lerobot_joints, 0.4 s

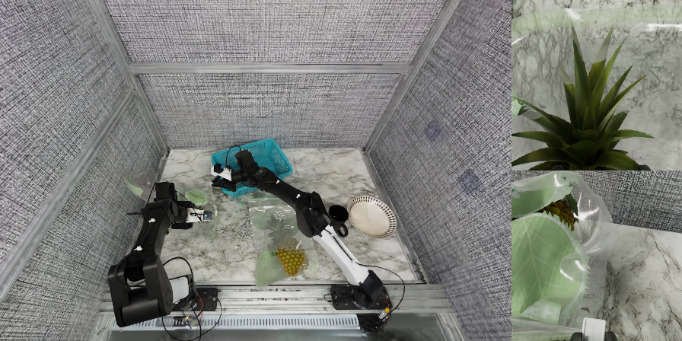R joints 42 157 143 -16 -46 -30, 423 244 132, -3 94 -35, 99 8 13, 14. L joints 13 73 48 -44 16 105, 278 322 106, 39 -19 -90, -91 5 -41, 45. Camera -121 66 887, 63 0 -78, -1 -100 0
{"right_j1.pos": 42.4, "right_j2.pos": 156.8, "right_j3.pos": 143.2, "right_j4.pos": -16.4, "right_j5.pos": -45.6, "right_j6.pos": -29.8, "right_grip.pos": 15, "left_j1.pos": 13.1, "left_j2.pos": 73.2, "left_j3.pos": 47.9, "left_j4.pos": -43.9, "left_j5.pos": 15.6, "left_j6.pos": 104.9, "left_grip.pos": 48}

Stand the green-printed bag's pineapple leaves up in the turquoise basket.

{"right_j1.pos": 42.4, "right_j2.pos": 156.8, "right_j3.pos": 143.2, "right_j4.pos": -16.4, "right_j5.pos": -45.6, "right_j6.pos": -29.8, "right_grip.pos": 13, "left_j1.pos": 10.8, "left_j2.pos": 76.3, "left_j3.pos": 44.1, "left_j4.pos": -33.3, "left_j5.pos": 14.7, "left_j6.pos": 101.5, "left_grip.pos": 47}
